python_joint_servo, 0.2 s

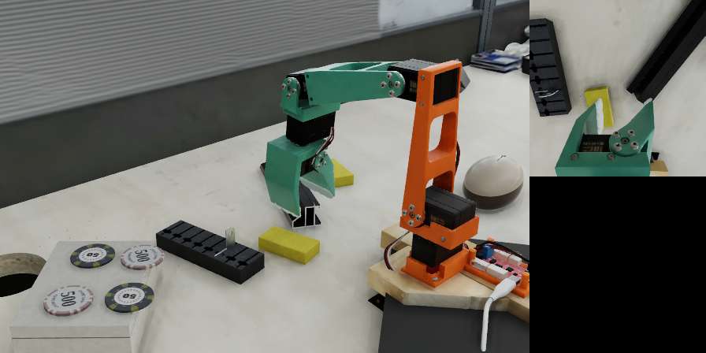R joints 36 -5 13 70 -75, 135 -95 50, 7 -7 -99, -49 -87 3, 41. Camera 20 499 352, 22 -88 -42, -97 -24 -1
arm.servo_j([0.620, -0.082, 0.220, 1.225, -1.313])
arm.gripper.move(0.041)

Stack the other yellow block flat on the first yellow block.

arm.servo_j([0.724, -0.062, 0.132, 1.222, -1.288])
arm.gripper.move(0.044)
